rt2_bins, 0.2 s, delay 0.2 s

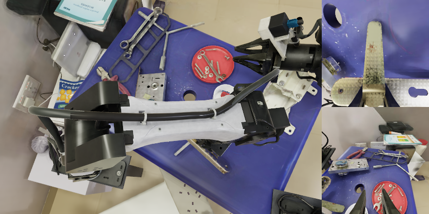R 327 -33 181, 8 96 -27, 100 -9 -2, 22. L 146 24 66, 6 30 -95, -48 -83 -29, 22. Camera 24 35 663, 28 17 -95, 22 -97 -10

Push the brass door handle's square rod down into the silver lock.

0 128 128 128 128 128 128 195 131 135 143 117 108 123 255
